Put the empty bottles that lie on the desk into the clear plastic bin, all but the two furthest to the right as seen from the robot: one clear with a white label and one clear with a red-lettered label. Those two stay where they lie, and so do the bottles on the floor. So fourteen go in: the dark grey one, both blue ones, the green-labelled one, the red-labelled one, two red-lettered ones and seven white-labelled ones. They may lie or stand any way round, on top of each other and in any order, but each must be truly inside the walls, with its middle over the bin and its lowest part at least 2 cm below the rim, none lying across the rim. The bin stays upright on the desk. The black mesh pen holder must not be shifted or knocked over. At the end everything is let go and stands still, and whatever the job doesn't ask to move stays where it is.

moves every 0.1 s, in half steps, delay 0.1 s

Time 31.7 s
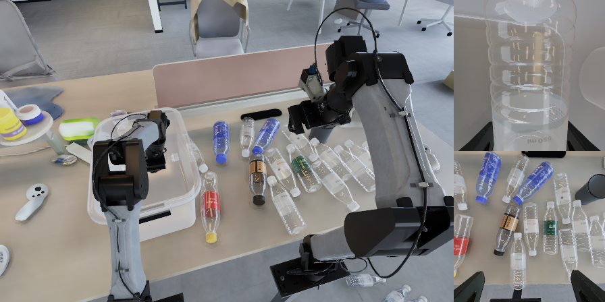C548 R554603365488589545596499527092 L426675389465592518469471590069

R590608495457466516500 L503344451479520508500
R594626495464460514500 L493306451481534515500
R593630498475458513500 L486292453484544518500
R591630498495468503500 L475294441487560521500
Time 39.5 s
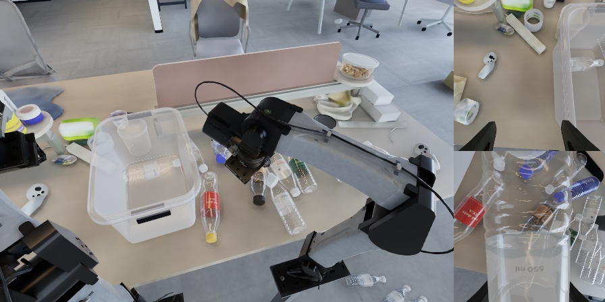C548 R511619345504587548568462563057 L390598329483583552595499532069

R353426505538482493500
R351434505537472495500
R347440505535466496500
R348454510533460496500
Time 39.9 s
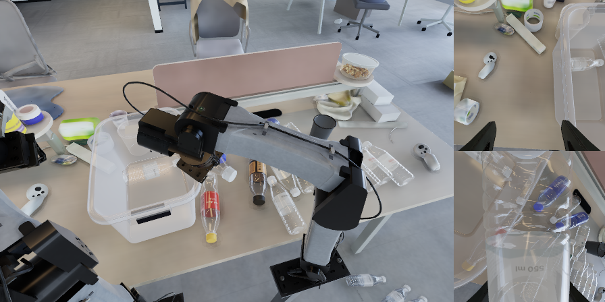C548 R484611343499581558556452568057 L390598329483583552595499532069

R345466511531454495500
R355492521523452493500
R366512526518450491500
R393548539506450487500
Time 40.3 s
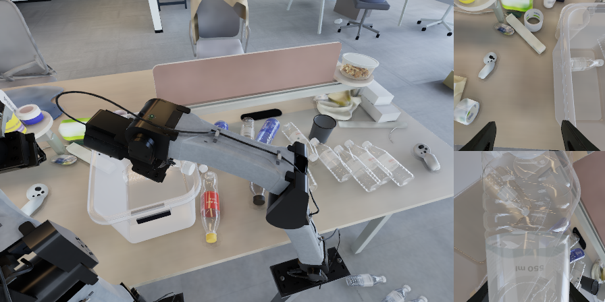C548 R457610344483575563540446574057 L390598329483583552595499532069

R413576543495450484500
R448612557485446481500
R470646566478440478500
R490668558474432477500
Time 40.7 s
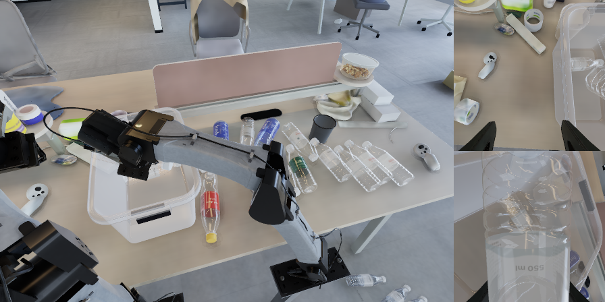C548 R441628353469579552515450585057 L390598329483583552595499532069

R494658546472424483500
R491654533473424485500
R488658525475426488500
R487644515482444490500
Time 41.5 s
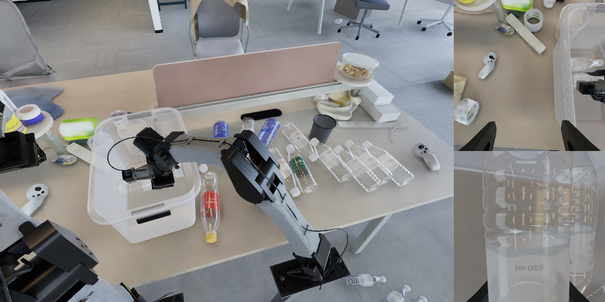C548 R438669365461590518469469590057 L390598329483583552595499532069

R478502575
R478488562504500506500
R479486552504498506500
R488492532503498503514
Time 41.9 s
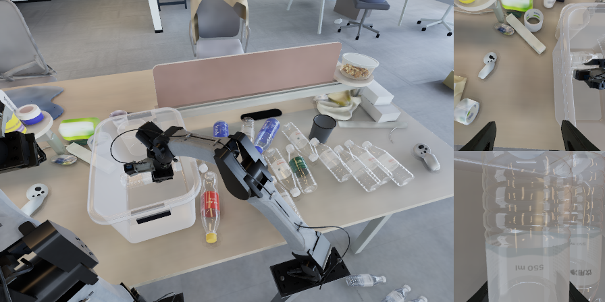C548 R435672375460590517468469590057 L390598329483583552595499532069

R493496521504498501514
R498496512502500501508
R500496513
R500498513
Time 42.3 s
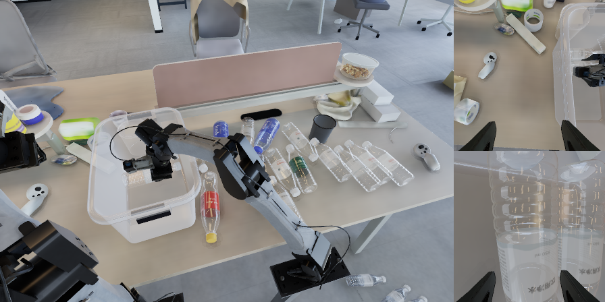C548 R434671377459590517468469589069 L390598329483583552595499532069

R500498513
R501500511
R502500507
R503500505
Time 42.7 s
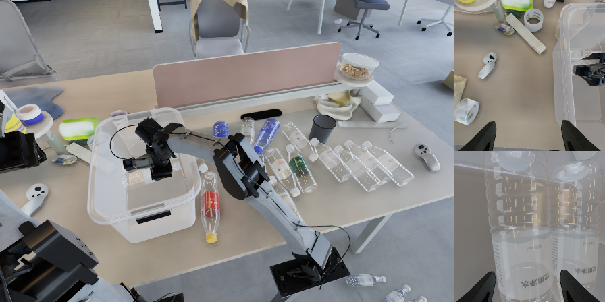C548 R434671378459590517468468589069 L390598329483583552595499532069

hold
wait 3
R504472493500502500500
R511444487500504500500
R518392485502512507500
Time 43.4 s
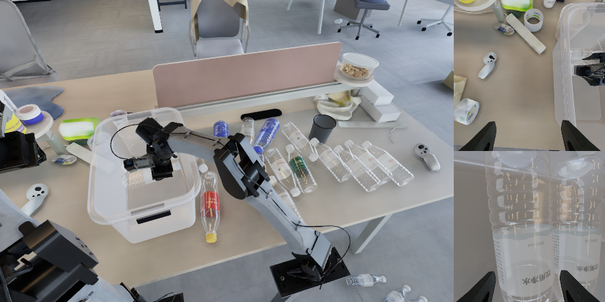C548 R435671377461591516467470590069 L390598329483583552595499532069

R521336486504520514500
R530286491505532523500
R534254500509538530500
R549258510509544532521
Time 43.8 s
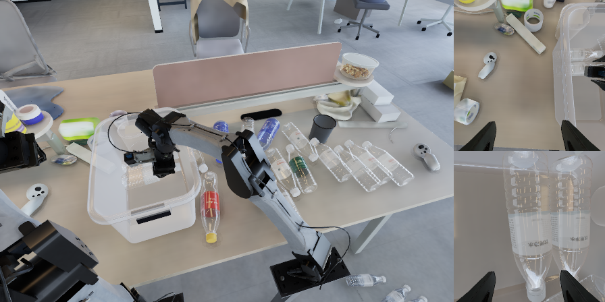C548 R441657374464592515474474593069 L390598329483583552595499532069

R570280516505550531521
R597314525499556529510
R616334531495562528500
R638364540491564522500
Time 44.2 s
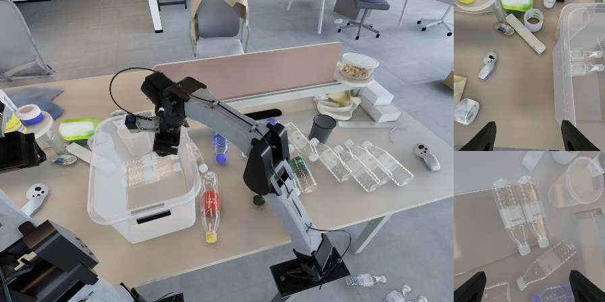C548 R454625377457587525504474597090 L390598329483583552595499532069

R650388544489566520500
R656424550491564516500
R661452548490562511500
R661490541488556505500
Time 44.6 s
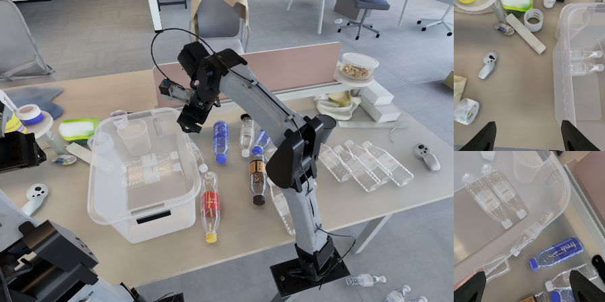C548 R476615387461586533534480592090 L390598329483583552595499532069

R657516542487550500500
R651534540490546499500
R646540543494542498500
R643542540495540496500
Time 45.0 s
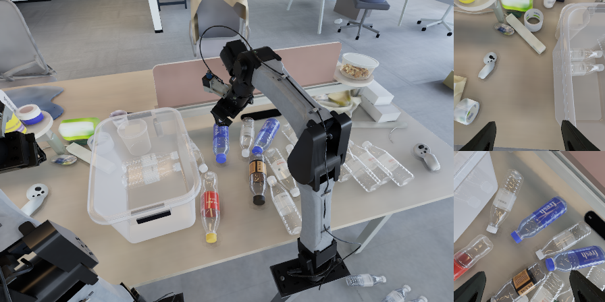C548 R505622398474590534561488579090 L390598329483583552595499532069

R639544538497538495500
R636548540498536493500
R639552538497534491500
R638560540497532491500
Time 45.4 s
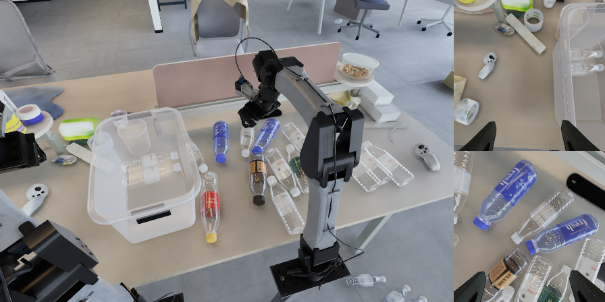C548 R529632406484592535576489564090 L390598329483583552595499532069

R637576544494532487500
R635598543488530486500
R633606543486530485500
R624596538488528486500
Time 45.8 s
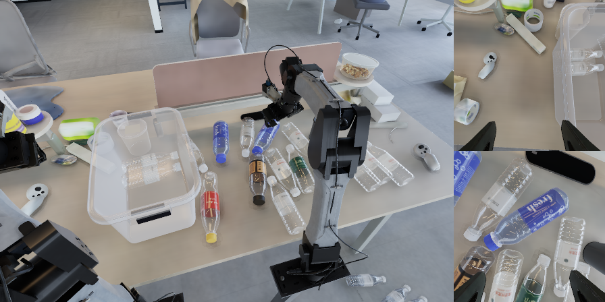C548 R549642415493594534585488551090 L390598329483583552595499532069

R614578537490526486500
R590550535495520488500
R571528535501514490500
R539508521503508490500
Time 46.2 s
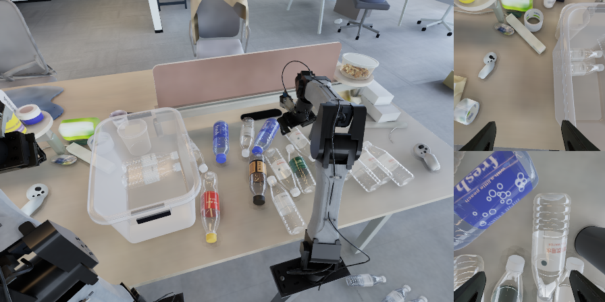C548 R566657420501597526591488540090 L390598329483583552595499532069

R519498512504504493500
R508492509504502493500
R504490508504500495500
R504490508506500496500
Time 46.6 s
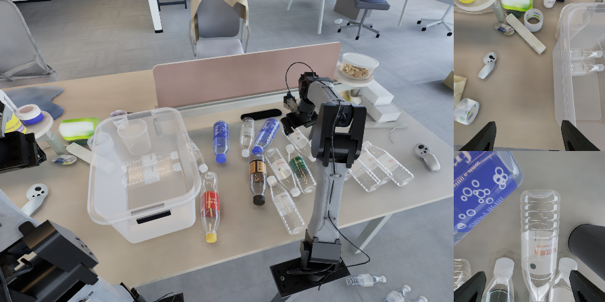C548 R570658421503597526592487538090 L390598329483583552595499532069

R504494506504500495500
R503496503
hold
hold
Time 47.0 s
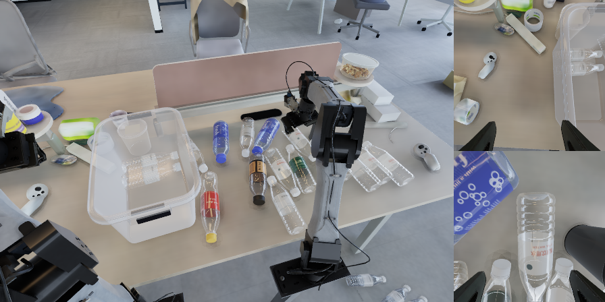C548 R570658422505596527592485537090 L390598329483583552595499532069

R497498501
R496498499
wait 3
R506520500500500500494
R516542501500500500494
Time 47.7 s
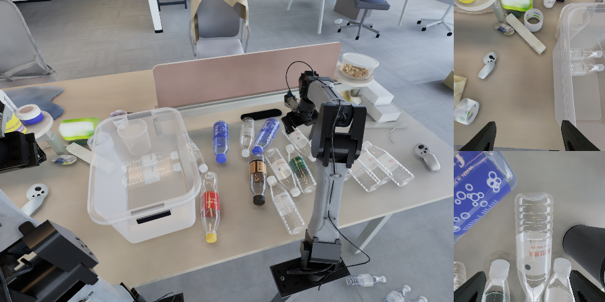C548 R571658423506596528591484537089 L390598329483583552595499532069

R518572497497500501490
R521592494495500503493
R522592490491502501500
R519590487489502503500
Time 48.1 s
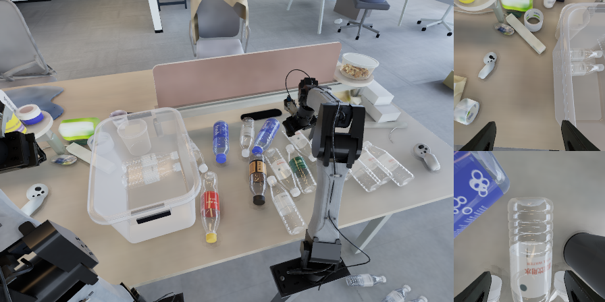C548 R573666425506595532591481537078 L390598329483583552595499532069

R513576487491500503500
R510562489492500504500
R508544488493500502500
R506534489493502502500
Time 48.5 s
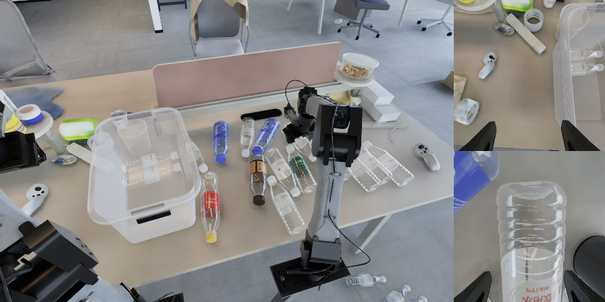C548 R574674425507595531591482537078 L390598329483583552595499532069

R504528489493502502500
R504528489492502504500
R504528489492502504494
R503528490492502504494
R503524490495502503489
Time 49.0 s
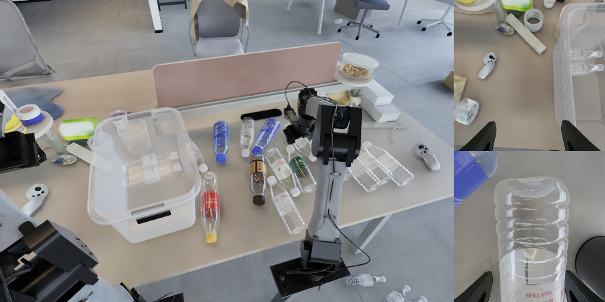C548 R574676424507595530591482537074 L390598329483583552595499532069

R502516492497500503489
R501504496499500502489
R497500501499500502489
R497500501499500502489
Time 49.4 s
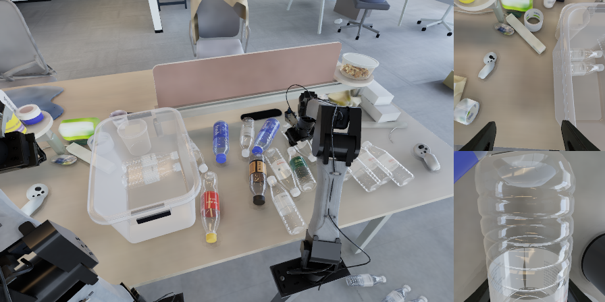C548 R575678423507596528591483537059 L390598329483583552595499532069

R497498503501500503489
R497500503499500502489
R495500503499500502494
R497498503501500503494
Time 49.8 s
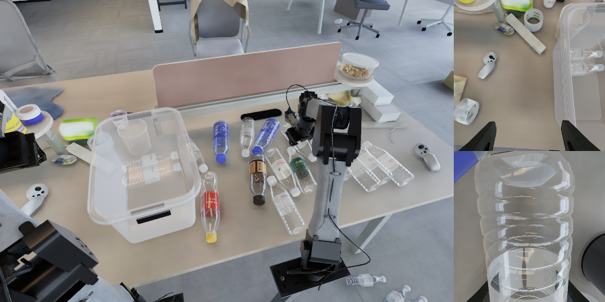C548 R575678423506596528591483537057 L390598329483583552595499532069

R497500503501500503494
R497500503500500500504
R497498503
hold
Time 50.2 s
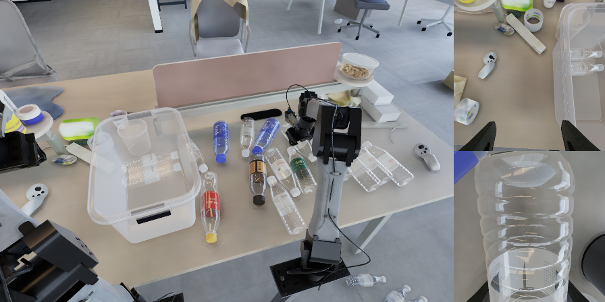C548 R575678423506596528591484537057 L390598329483583552595499532069

hold
hold
hold
hold
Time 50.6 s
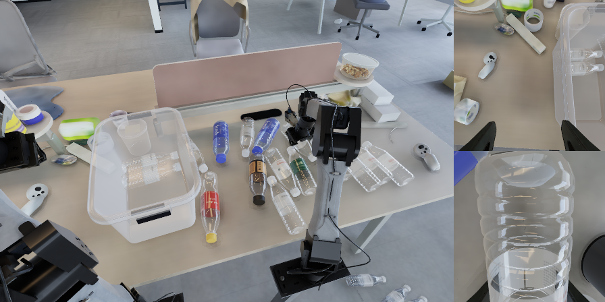C548 R575678423506596528591484537057 L390598329483583552595499532069

R493470496
R486442491
R471394480504504493500
R455348475510508489500
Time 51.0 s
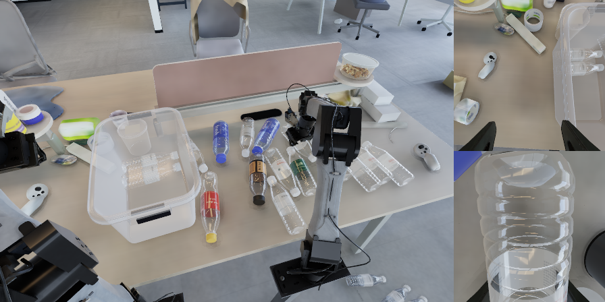C548 R575677421505597523592486537057 L390598329483583552595499532069

R436308469519508481500
R429282473527508475500
R422288467529504469500
R418308461527502469500
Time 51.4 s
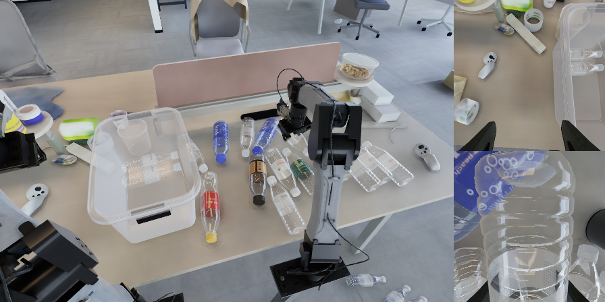C548 R560653412512597521591481537057 L390598329483583552595499532069

R405336455524494466500
R400350453524488466500
R391360452527478467500
R389362454531474468500
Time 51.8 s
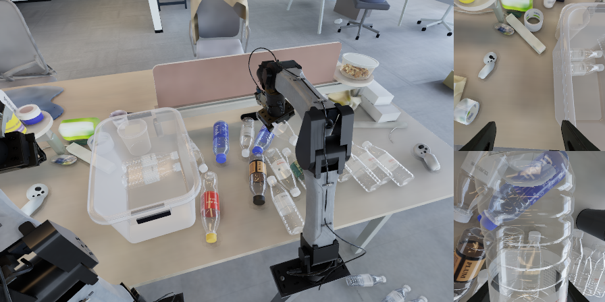C548 R542638404522595523584470546057 L390598329483583552595499532069

R385364453535468469500
R382370454537462470500
R381386453538456472500
R378400454538452472500
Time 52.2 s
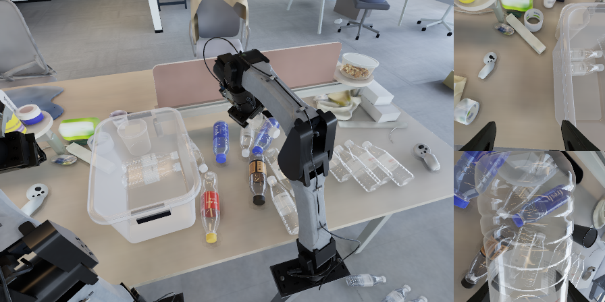C548 R517622394526589539566455559057 L390598329483584552595499532069

R376416454538448472500
R372424455540444473500
R369432456540440475500
R365434457541438477500
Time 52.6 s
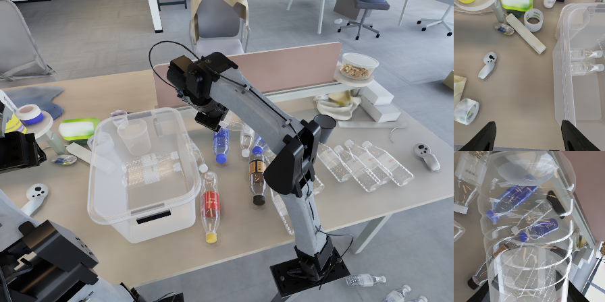C548 R489611383515577562538438569057 L390598329483584552595499532069

R365440455540438479500
R365444450538436481500
R363456448533436483500
R362466445530434484500
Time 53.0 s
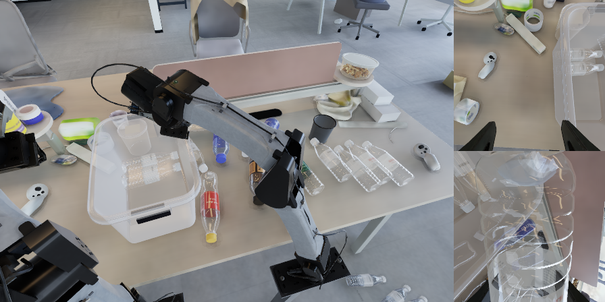C548 R465607375494567574515428567057 L390598329483584552595499532069

R367488443521436486500
R374508441513436485500
R396542445498442487500
R415562452487450489500
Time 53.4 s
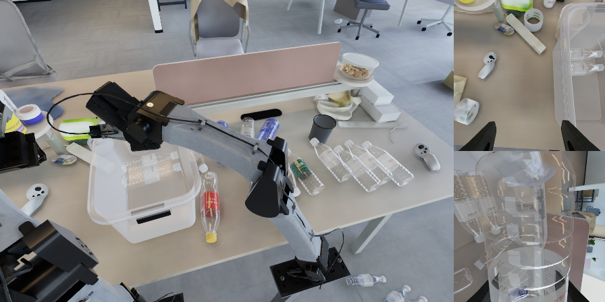C548 R440610365469563571487423562057 L390598329483584552595499532069

R448598458474460490500
R467630464463466490500
R491660470456476488500
R506662475454484492500
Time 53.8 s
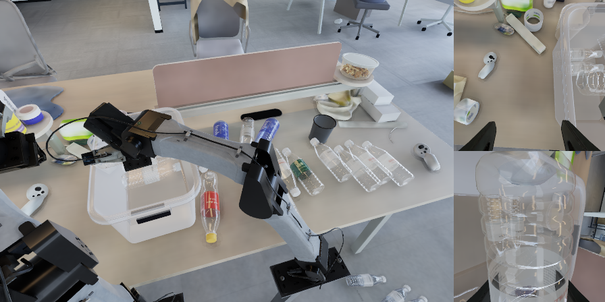C548 R432627359461574555473434570057 L390598329483584552595499532069

R516664488456496494500
R521666494458502495500
R516648497467504498500
R511634499477504499500
